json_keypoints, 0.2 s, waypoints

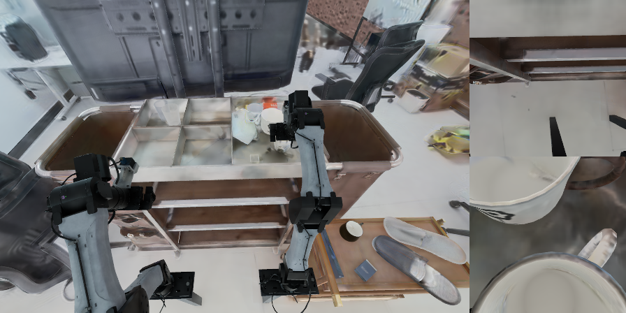R 452 -248 445, 60 -1 -80, -1 -100 1, 93. L 197 271 425, 48 -1 -88, -2 -100 0, 94. Camera -107 -41 958, 66 0 -75, -2 -100 -2
{"right": {"points": [379.8, -246.6, 541.0, 452.4, -191.9, 444.6, 450.9, -304.4, 445.2]}, "left": {"points": [139.5, 272.0, 530.7, 196.1, 214.2, 425.4, 198.4, 327.8, 425.6]}}

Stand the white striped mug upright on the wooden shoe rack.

{"right": {"points": [390.2, -249.0, 533.0, 460.6, -191.3, 436.2, 461.0, -305.5, 435.8]}, "left": {"points": [139.6, 272.2, 531.6, 195.8, 213.6, 426.3, 198.2, 327.9, 426.1]}}
